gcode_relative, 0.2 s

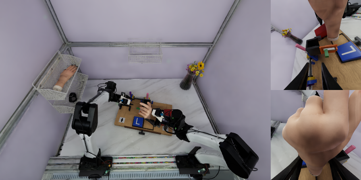R 247 -32 181, 45 88 -17, 88 -40 25, 62. L 360 76 165, -4 -94 -35, -77 25 -59, 32. Camera -119 71 883, 63 -2 -77, -2 -100 1

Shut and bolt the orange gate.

T1 G91 G1 X7.7 Y5.0 Z-10.4 A-0.5 B-1.2 C-0.1 S20.8
T2 G91 G1 X-5.1 Y0.1 Z-10.1 A1.6 B4.7 C0.1 S27.8
